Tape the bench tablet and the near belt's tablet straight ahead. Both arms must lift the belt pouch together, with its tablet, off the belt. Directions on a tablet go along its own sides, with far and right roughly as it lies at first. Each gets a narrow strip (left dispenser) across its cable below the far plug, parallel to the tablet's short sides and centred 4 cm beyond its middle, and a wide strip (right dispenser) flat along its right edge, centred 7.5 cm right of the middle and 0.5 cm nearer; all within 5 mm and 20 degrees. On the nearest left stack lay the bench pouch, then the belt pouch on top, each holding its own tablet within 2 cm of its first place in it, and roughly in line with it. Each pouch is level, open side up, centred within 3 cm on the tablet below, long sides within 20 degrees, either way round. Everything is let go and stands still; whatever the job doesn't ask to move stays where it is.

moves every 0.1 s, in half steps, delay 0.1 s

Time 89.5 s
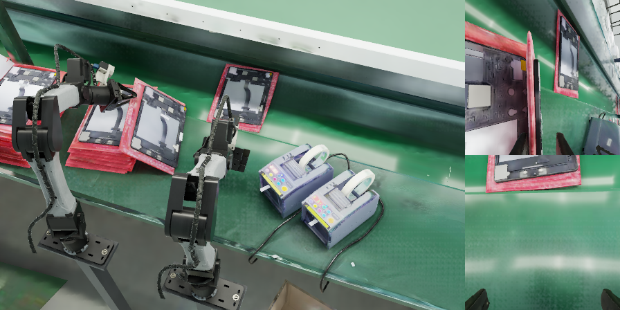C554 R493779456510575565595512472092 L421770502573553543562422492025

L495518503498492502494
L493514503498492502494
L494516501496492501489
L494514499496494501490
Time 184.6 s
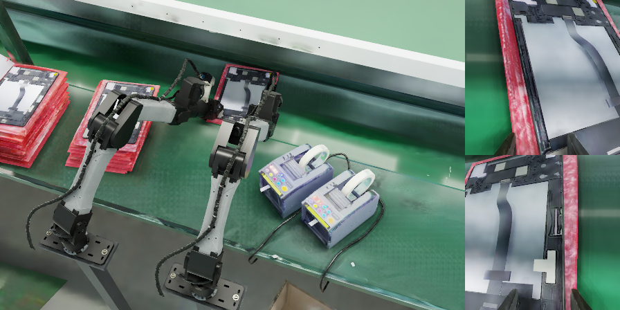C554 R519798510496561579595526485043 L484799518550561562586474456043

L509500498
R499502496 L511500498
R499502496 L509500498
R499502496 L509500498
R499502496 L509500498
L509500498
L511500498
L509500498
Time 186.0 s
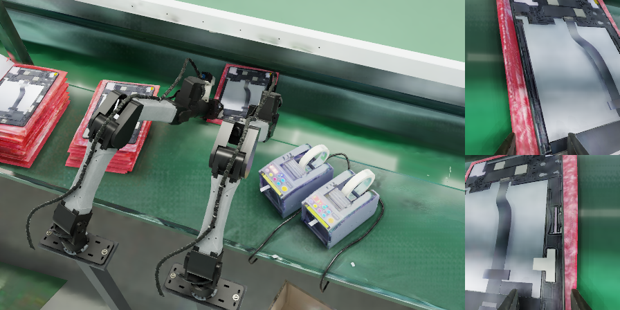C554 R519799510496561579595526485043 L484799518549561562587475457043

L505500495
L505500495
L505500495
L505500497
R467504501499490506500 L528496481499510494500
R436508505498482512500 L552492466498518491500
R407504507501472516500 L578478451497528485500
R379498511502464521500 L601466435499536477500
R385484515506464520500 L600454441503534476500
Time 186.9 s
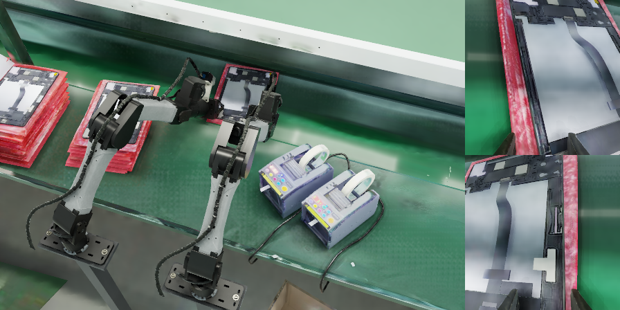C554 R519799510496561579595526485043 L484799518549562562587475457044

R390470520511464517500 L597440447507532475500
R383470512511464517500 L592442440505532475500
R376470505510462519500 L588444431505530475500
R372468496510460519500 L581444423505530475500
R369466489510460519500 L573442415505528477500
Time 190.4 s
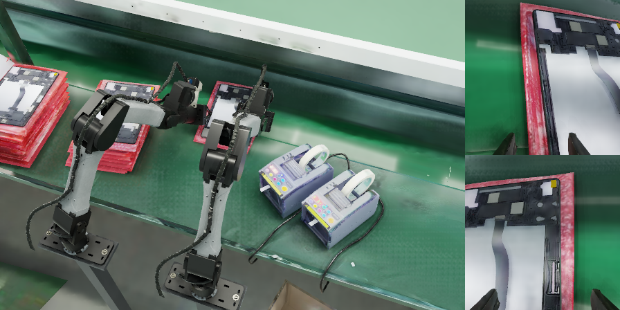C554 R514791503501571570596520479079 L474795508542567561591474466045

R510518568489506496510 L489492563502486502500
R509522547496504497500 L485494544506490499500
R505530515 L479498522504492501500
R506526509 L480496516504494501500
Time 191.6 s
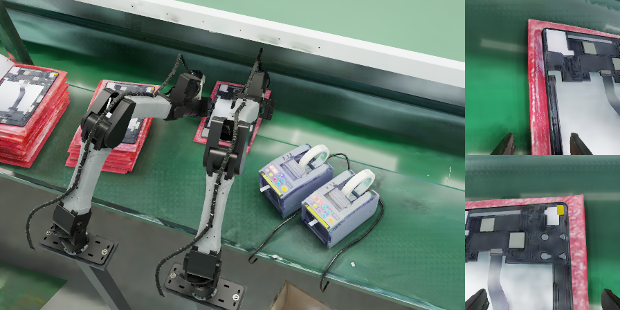C554 R514793514503574567596517477092 L476797516539568562592474470047

R498516508 L492488507
R498508508 L492488507
R500500508 L492488507
R500498508 L492488507
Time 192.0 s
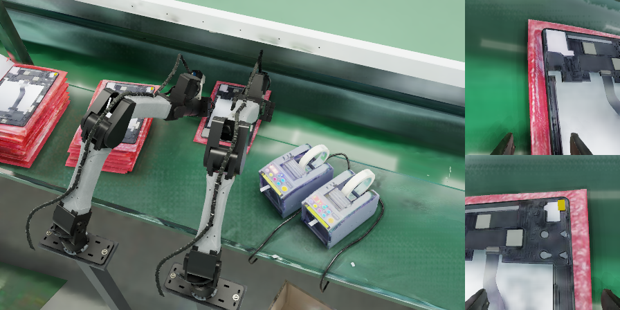C554 R514795514502575567596517477092 L476796517539568562592474470047

R500498508 L495490503
R500498508 L496490501
R500498508 L496490501
R500498508 L497488504
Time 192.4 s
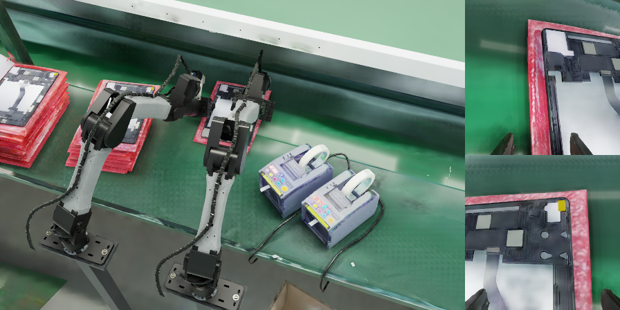C554 R514795514502574567596517477092 L476797517540567563592474470047

R500498508 L497488504
R500498508 L495488503
R501498506 L495488503
R501496504 L497488504
R502496502 L498488502
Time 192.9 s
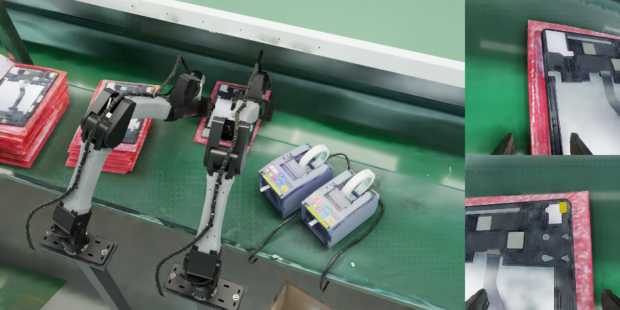C554 R514795514502574567596518478092 L476797517540567563592474470047

R502496502 L495488503
R502496502 L496488501
L496488501
L495488503
L497486504
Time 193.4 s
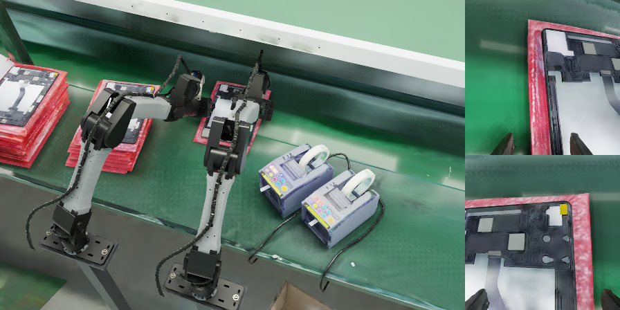C554 R514795515502574568596518478092 L476797516540567563592474470047

L497486504
R500506498500504500500 L505492507502504498500
R502510498500508500500 L510496510500506498500
R502512498498508500500 L510498510500506498500
R501520496498510500500 L511500515502506498500
R499526494496510499500 L509504514502506498500
R500524492496510499500 L509502514
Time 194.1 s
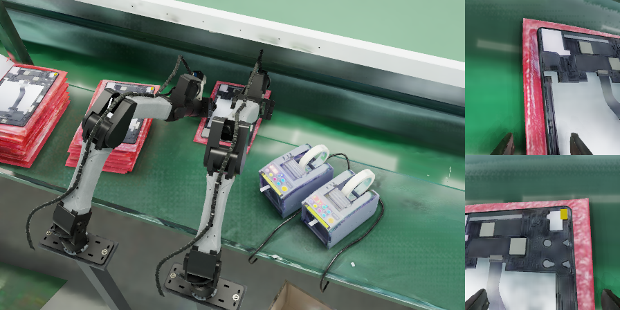C554 R514794516502572569596518478092 L477798517542567561591473468047

R500528490496510501500 L507500516
R500532488494508501500 L505498515
R500534488494508501500 L505502515
R500534488494506501500 L503504513
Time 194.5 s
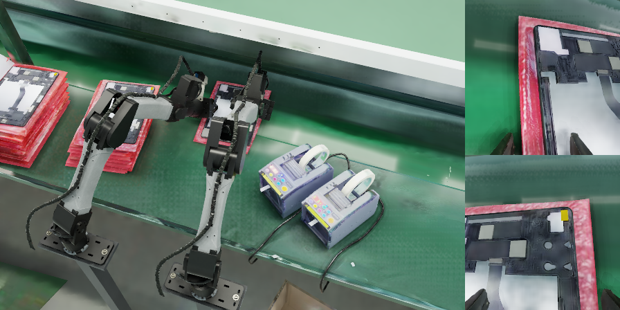C554 R513795516504572570595518476092 L478799517543567561590472467047

R500530488494506501500 L502504511
R499526487494506501500 L500504508
R500524488494506501500 L500504508
R500522488494506501500 L500504508
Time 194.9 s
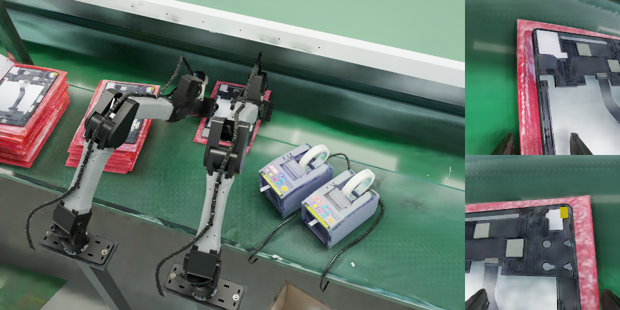C554 R513796516504572569595518476092 L479799518543566562590472467047

R499522487494506501500 L499504506
R499520487494506501500 L499504506
R499520487494506501500 L499506506
R500520488494506499500 L499504506
R501520486494506499500 L499504506
R501520486494506501500 L499504506
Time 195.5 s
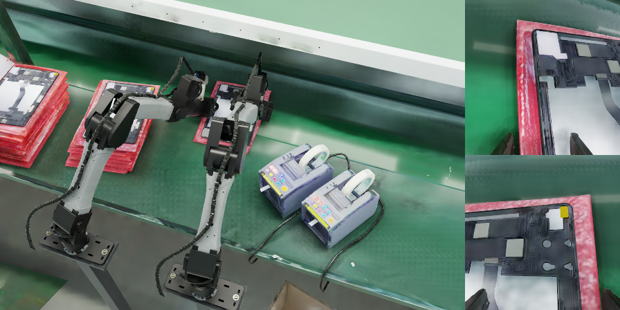C554 R513797517504572569595518476092 L479799518544566562590472467047

R499520485494504501500 L499506506
R499518487494504501500 L499504506
R500518488494506501500 L499504504
R501520486494506501500 L497504504
R501520486494506501500 L497504504
R507512487494504501500 L497504504
R515504487494504501500 L497504504
R515506485494504501500 L497504504
R509510486494504499500 L497504504
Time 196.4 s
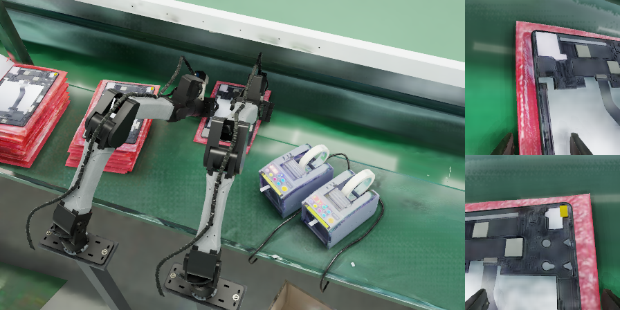C554 R513797516504572569595518476092 L479799518544565562590472466047

R507514487496504499500 L498504502
R507518485496504499500 L496504501
R507516485496504499500 L496504501
R505516485496504499500 L496504499
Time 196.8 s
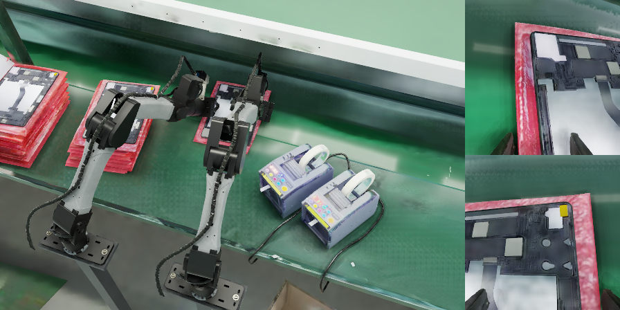C554 R513797516504572569595518476092 L479799519544565562590472466047

R507514487496504499500 L496504499
R507512487496504499500 L496504499
R507510487496504499500 L496504499
R507512487496504499500 L494504499
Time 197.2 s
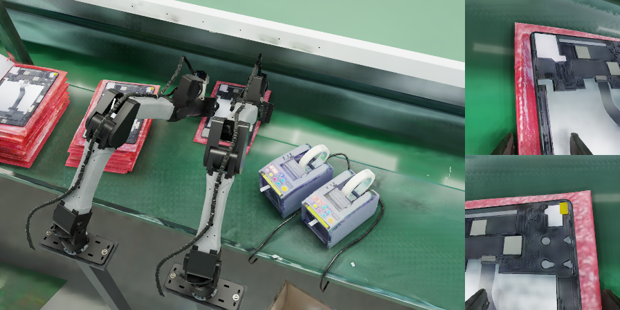C554 R513798516504572569595518476092 L479799519544565562590473466047

R507512487496504499500 L496504499
R507512487496504499500 L496504499
R507512487496504499500 L496504499
R507512485494504499500 L496504499
R507510487496504499500 L496504499
R506508489496504499500 L496504499
R506508489496504499500 L496504499
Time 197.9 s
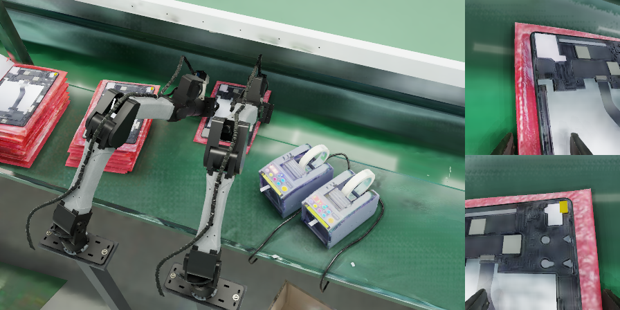C554 R513798516504572569595518476092 L479799519544565562590473466047

R507508487496504501500 L496504499
R507508487496504501500 L496504499
R506508489496504501500 L496504499
R507508487496504499500 L496504499
R507508487496504499500 L498504498
R507508487494504499500 L498504498
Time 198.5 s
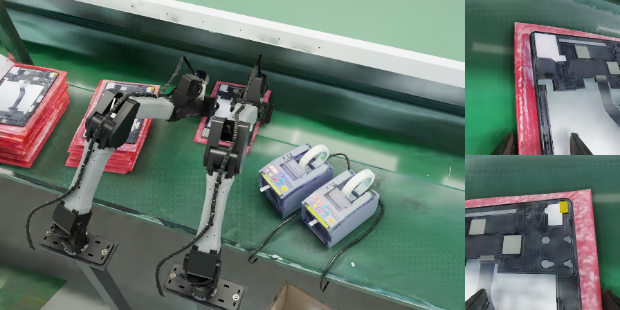C554 R513798516504572569595518476092 L479799519544565562590472465047

R507508487494504501500 L498504498
R507508487494504501500 L498504498
R476510497493498505500 L522504484496506499500
R447510509494492511500 L543504470493514496500
R430506512495488515500 L550502467493514494500
R418504511496484518500 L547500471495514493500
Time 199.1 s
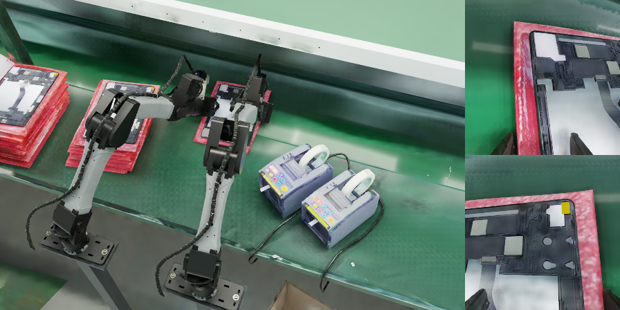C554 R512798517503572569595518476092 L480799519544566561589472465047

R424492511501484516500 L543500472497512493500
R419480516506480520500 L545498473497514493500
R417460524512478523500 L540512465493514494500
R414440529519476528500 L535526460488512498500
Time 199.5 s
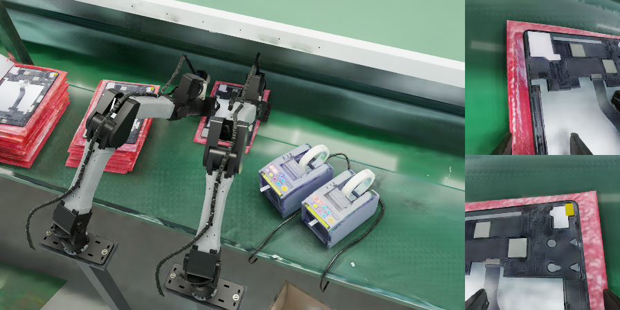C554 R512798517503572569595519476093 L480799518545566560589472465047

R415414533527474538500 L535526460488512498500
R413392537533470546500 L537524461488514498500
R419378536538470553500 L537526461489512496500
R424366533539468557500 L537524461489512496500
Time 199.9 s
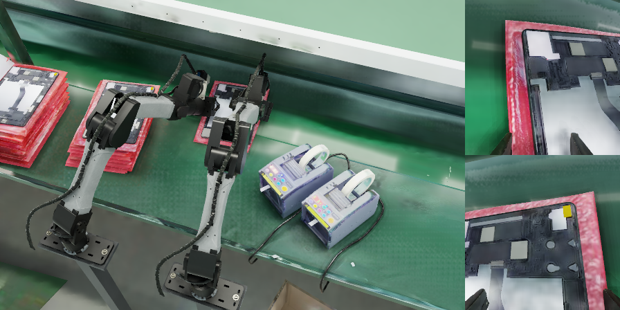C554 R512796518496569572593529477093 L480799519544567560590472465048

R431370526539468559495 L534524462489512494500
R441374520537470559495 L534522464488512491500
R450376516535470556487 L533518468488512487500
R457382511533470556490 L533514470489510485500
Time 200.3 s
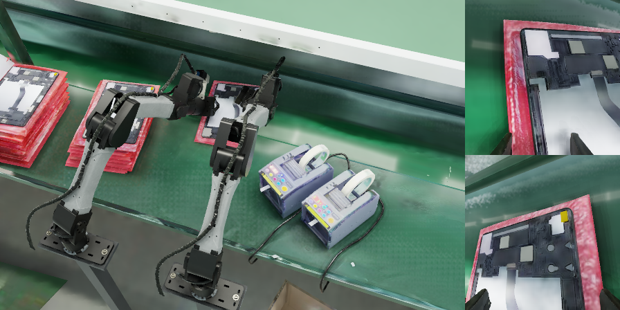C554 R513791519480560577584552482087 L480799519544567560589471466048

R476388507530474551483 L532506474490508481507
R513406497523486546487 L529500479490508478507
R532428486513490544480 L529496479491506474508
R535448481506492542486 L529492479490506471505
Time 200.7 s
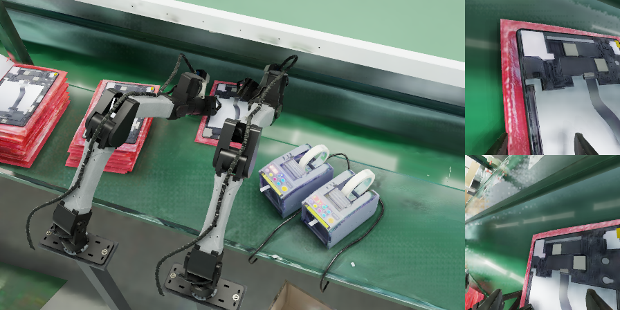C554 R509779520459542581570572498064 L481798519548565558588466465055

R520460482500488541480 L529490478490506471507
R503472484498486540486 L528490475487506473505
R493480486496484540481 L526490473487508473508
R493484484494484540487 L526490473485508472505
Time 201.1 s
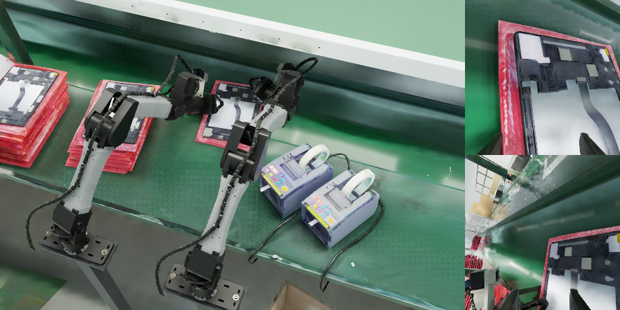C554 R514773519450532580556583502038 L482797519555561557584457466064

R497482487495486534483 L524490472485508474507
R500480490496488530489 L525490468485508474505
R495486493497488524487 L523490470486506477506
R488494498498490520492 L521490468486508479500
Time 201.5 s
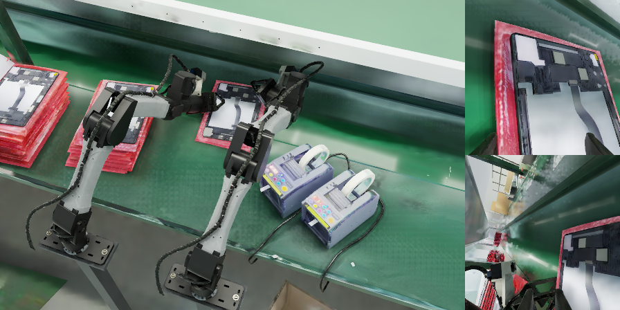C554 R514772517441526576542591502017 L483795519561558555579448468072

R474510497497490516494 L523492466488508481505
R464522499493490513500 L524492464487510483500
R459526500494492509500 L524494464488508487500
R459532500492494509500 L524496462488510489500
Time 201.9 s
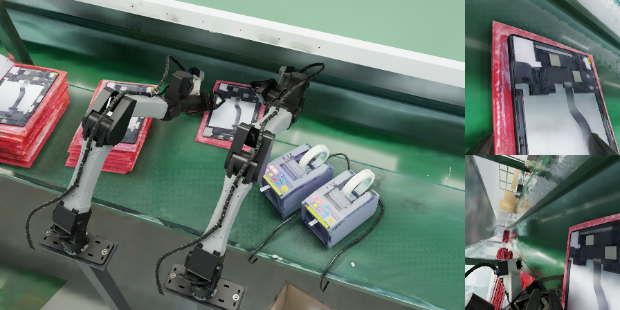C554 R512772518437523575537593503009 L483795519564555554575442469078

R460530498492494507500 L522496464489510492500
R467524499493496505500 L522498464489510492500
R482518496493498503500 L522498462489510492500
R491518496494500501500 L522498464491508492500
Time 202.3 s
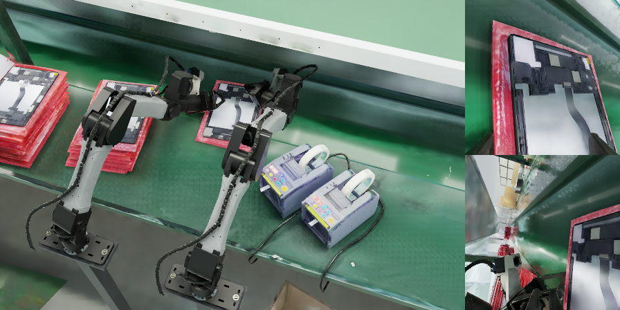C554 R507774518435523573536593502009 L483794519565554553575441469078

R499516496490502498500 L522498464491508494500
R501514494489504496500 L522498464491508494500
R526526493484512487491 L514500470491506496500
R550530494484520480491 L507504475490504498500
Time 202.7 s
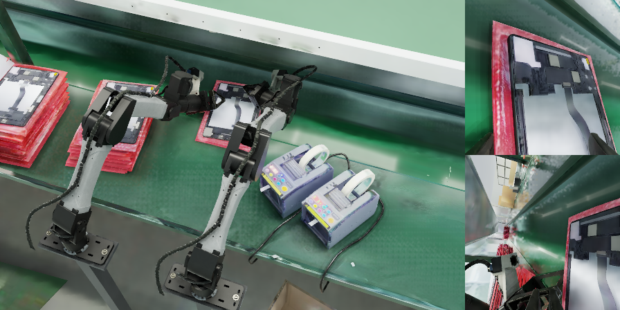C554 R507776517436525572536593499005 L483794519565554553574441469078

R556522495485522476500 L503504476490502498500
R556514495486522479500 L498506479490500500500
R553512493489518485500 L498506479490500500500
R545512491492514490500 L498508479492500500500
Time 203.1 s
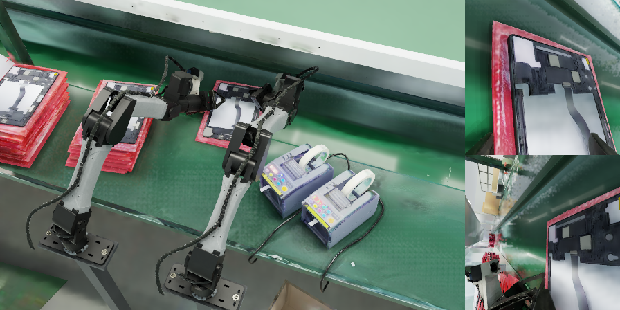C554 R512781517444536575543590490000 L483794519565554553574441469078

R532504494495510493500 L501510478491500502500
R519500496497506495500 L501510478491498504500
R513496497496504497500 L501510478491498504500
R509496496 L501510478491500504500
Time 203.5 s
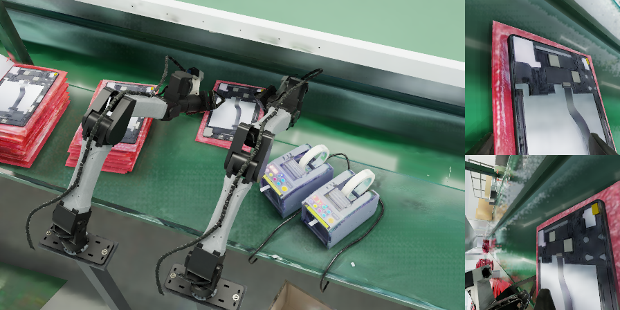C554 R516782516448539576545588486000 L483794519565554553574441469078

R509494498 L500510480489500504500
R509494498 L501510478489500502500
R509494498 L503510478489500502500
R509494498 L503510478491500504500
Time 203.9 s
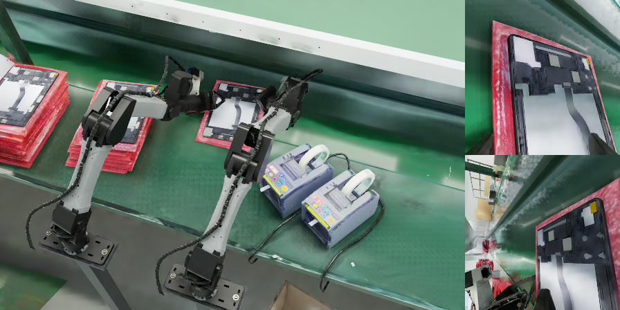C554 R516783516448539576544588485000 L483794519565554553575441469078

R509494498 L503510478491500504500
R509492498 L501510478491498504500
R509492498 L501510478489500502500
R508492500 L501510478489500502500
R508492500 L501510478489500502500
R508490500 L503510478491500504500
R508492500 L503510478491498504500
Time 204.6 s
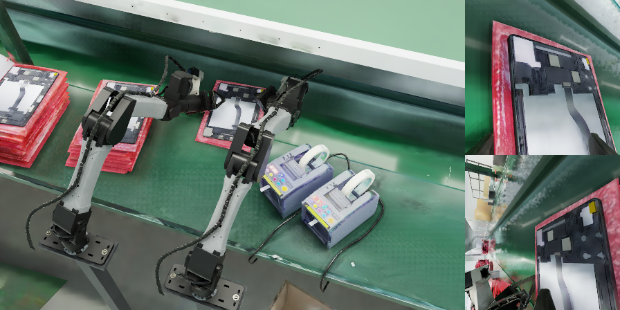C554 R516783516448540576544588484000 L483794519565554553575441469078

R508492500 L501510478491498504500
R508492500 L500510480489500502500
R507494497 L500510480489500502500
R507496497 L501510478489500502500
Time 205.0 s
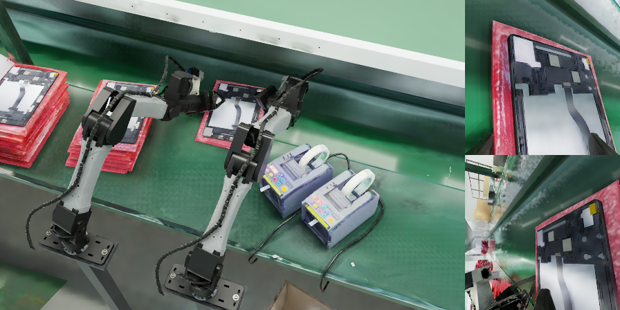C554 R516782516448540576545588484000 L483794519565554553575441469078

R505496497 L503510478491500504500
R504496499 L501510478491498504500
R504496499 L501510478491498504500
R505496497 L500510480489500502500
R504496499 L500510480489500502500
R505496497 L501510478489500502500
R505496497 L503510478491500504500
R504496499 L501510478491498504500
R504496499 L501510478491498504500
R514508491506500473514 L492504480489500504500
R524520485509498447509 L486500481489502504500
R525524477510496435511 L479492483492502507500
R524506474512496433500 L471486490496500509500
R521480476516496434511 L469488490503500515492
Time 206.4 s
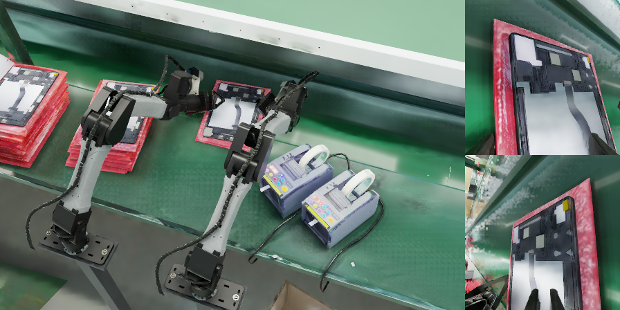C554 R518791514456549575561578485012 L482794519565555552575441469078

R523464480518496432508 L470488488512500519492
R522462484520494433512 L473488484518500522486
R519468486520494435508 L477488483522500523490
R516478483517496438511 L483486484524502523486
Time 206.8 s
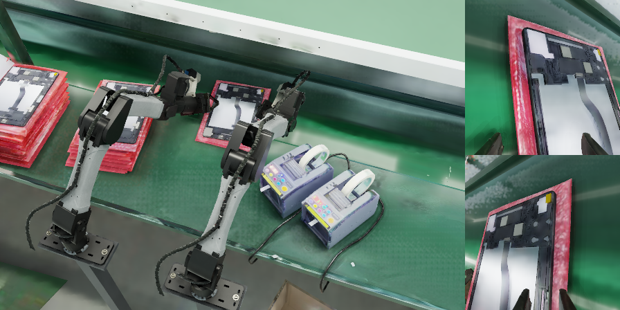C554 R521793508469557576581558490027 L478796517561559553579449467063

R512482482514496444507 L487486483524502521491
R502484488513496456507 L488486481522502521486
R497480493513496466500 L490486478522502521490
R493486496510498480500 L497490477515502515492
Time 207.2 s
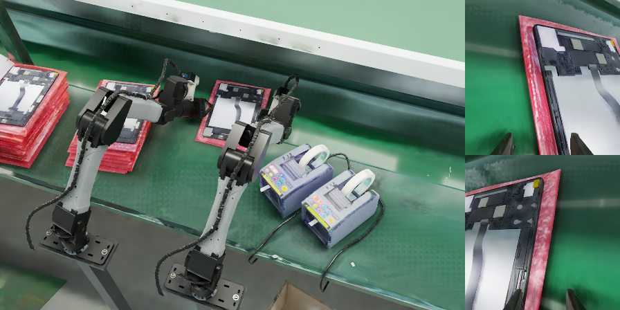C554 R523798504480561577592539493037 L474798516555560558584461462045

R490492498506498491500 L503492474508504510500
R490492498 L506490479505502505500
R490490498 L506490479
R488494498 L508494479
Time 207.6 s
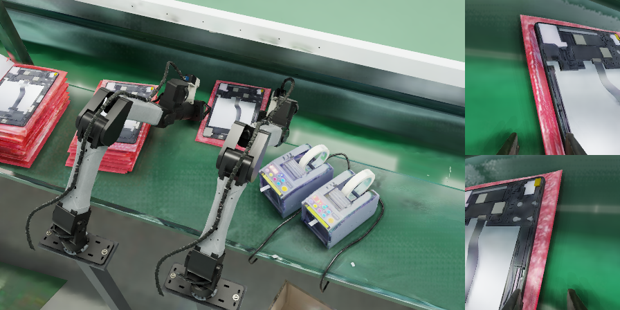C554 R523798504483560578594534495038 L474798515552560561585467460040

R486500499 L508496479
R486504499 L509502477
R486510497 L508506479
R486510497 L508506479
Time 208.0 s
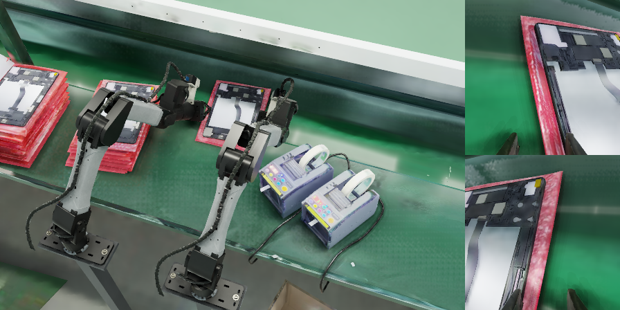C554 R523798504483560578594534495038 L474798515552559562585467460040

R486508497 L508506479
R487508495 L508506479
R487508495 L508506479
R489510496 L506506479
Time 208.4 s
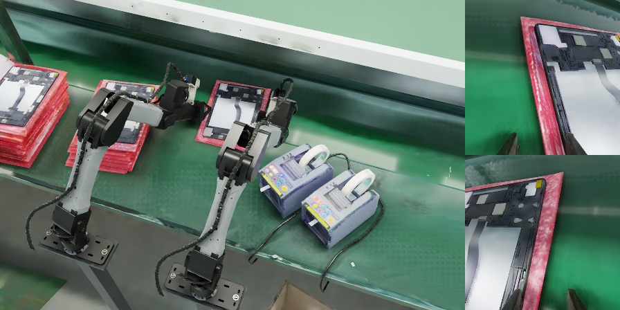C554 R523798504483559579594533495038 L474799515551559563586468460040

R487508495 L506506481
R487508495 L503506484494504501500
R489508496 L503506486494504501500
R487510495 L503506486494504501500
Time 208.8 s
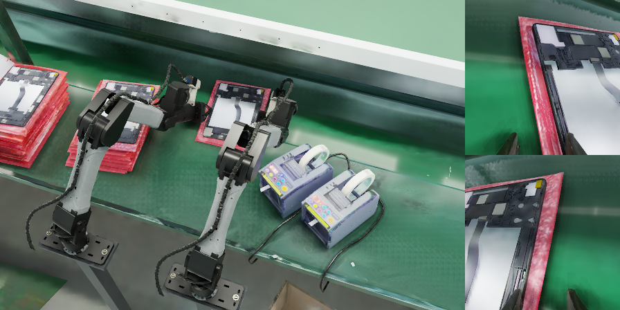C554 R523798504483559579594533495038 L474799515551558563586468459040

R487508495 L503506486494504501500
R487508495 L503506486494504501500
R487510495 L503506486494504501500
R487508495 L503506486494504501500
R487510495 L502506488494502501500
R489508496 L500504490
R487508495 L499504494
R487508495 L499506496
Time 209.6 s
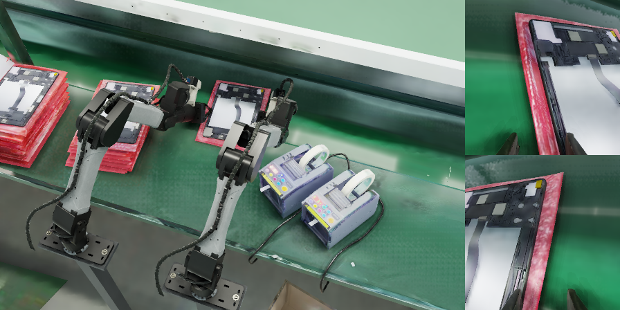C554 R523798504483559579594533495038 L475799514552559562585468459040

R487508495 L498504498
R487508495 L498504498
R487508495 L498504498
R489508496 L498504498
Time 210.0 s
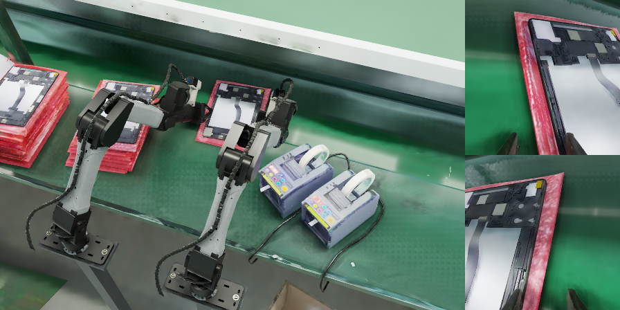C554 R523798504483559579594533495038 L475799513552559561585468459040

R491508494 L498504498
R491508492 L498504498
R493508492 L498504498
R493508492
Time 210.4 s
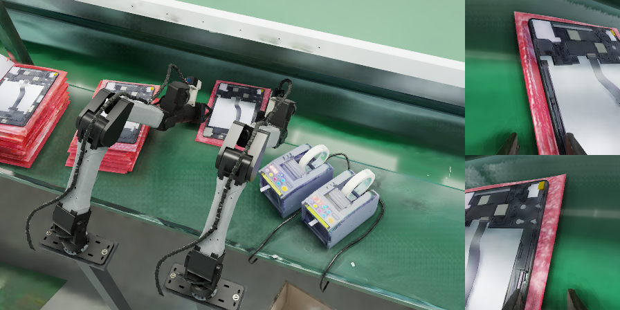C554 R522798505483558580595532496038 L475799513552559561585468459040

R493508492495500503500
R493508492495500503500
R493508492495500503500
R493508492495500503500
R493508492495500503500
R493508492493500503500
R487508493493500503500 L504502499
R482506496493500503500 L509502496
R476506497495500503500 L513502495
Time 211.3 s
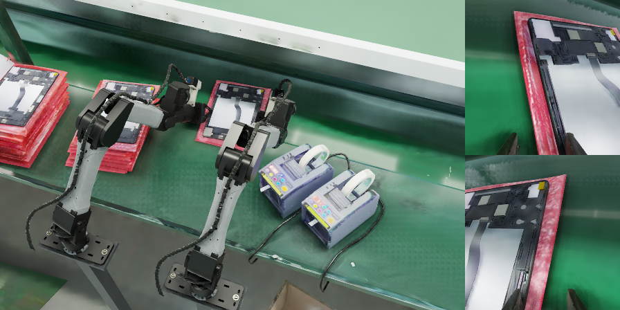C554 R522798505484558580595532496038 L475799513552559561585468459040

R472504498495500503500 L518502493
R467504499495500503500 L520502494
R461502502495498505500 L517502495
R463504502495496505500 L513502499
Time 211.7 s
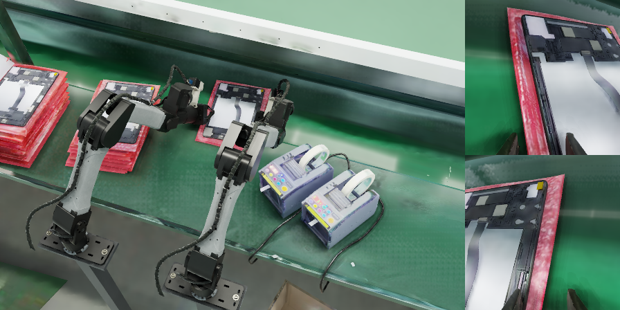C554 R522798505486559580595531494038 L477799512552560561585468459040

R460502504495496505500 L514502501
R463502502497496505500 L516502499
R469502502497498505500 L516502501
R473502501497498504500 L514502503
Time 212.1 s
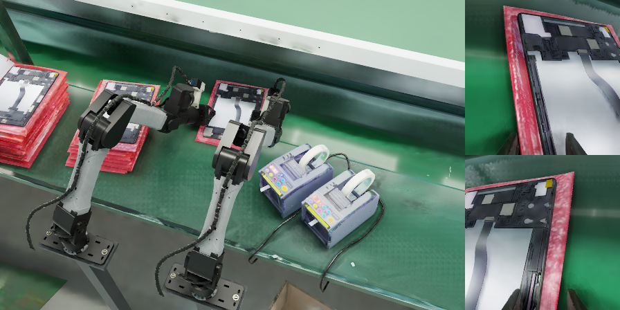C554 R519798505486559579595531494038 L478799511552560561585468459040

R475502501497496504500 L509502504
R475500501497496504500 L509500506
R475500501497496504500 L509502504
R475502501497496504500 L509502504
R475502501497496504500 L509502506
R475502501497496504500 L509502506
R475502501497494504500 L509500504
R475502501497494504500 L509502504
R478502499497496504500 L509502504
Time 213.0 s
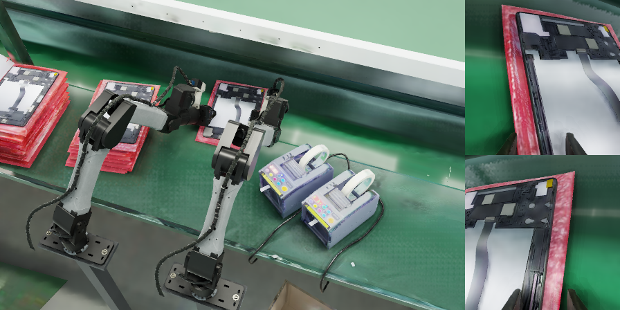C554 R518798505486559579595531493038 L478799511552560561585468459040

R480502498497496505500 L509502504
R482502498497496505500 L509500504
R482502498497496504500 L509502504
R482502498497496504500 L509502504
